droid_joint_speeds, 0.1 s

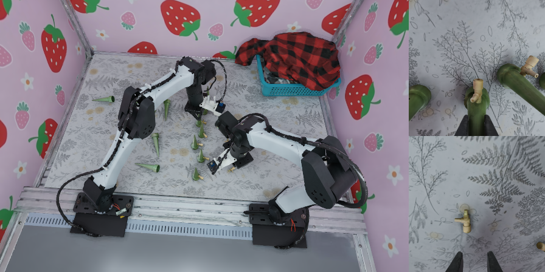R joints 43 83 50 -55 1 -80, 177 -149 55, 4 1 -100, 84 53 4, 22. L joints -36 143 134 -83 11 67, 363 -4 60, -14 -14 -98, -96 24 11, 15. Camera -186 -38 876, 49 1 -87, 6 -100 2

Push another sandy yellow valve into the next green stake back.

[0.01, 0.00, -0.07, 0.08, 0.01, 0.02, 0.75, 0.00, -0.04, -0.31, 0.29, 0.03, 0.00, 1.00]
